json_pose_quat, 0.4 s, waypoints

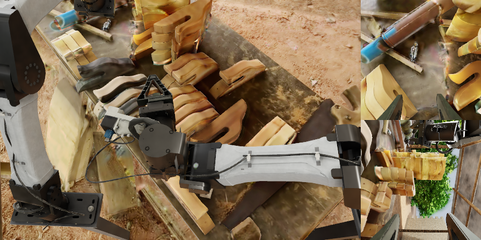R 226 171 197, 98 18 -1, 0 2 100, 63. L 535 360 149, 55 13 -83, 4 -99 -12, 47. Camera -97 95 657, 47 3 -88, 4 -100 -2
{"right": {"position": [0.226, 0.171, 0.197], "rotation": [0.456, 0.448, 0.551, 0.537], "gripper": 0.063}, "left": {"position": [0.535, 0.360, 0.149], "rotation": [0.065, -0.956, -0.003, -0.285], "gripper": 0.047}}

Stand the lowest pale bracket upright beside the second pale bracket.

{"left": {"position": [0.526, 0.283, 0.150], "rotation": [-0.044, -0.916, 0.273, -0.290], "gripper": 0.048}}
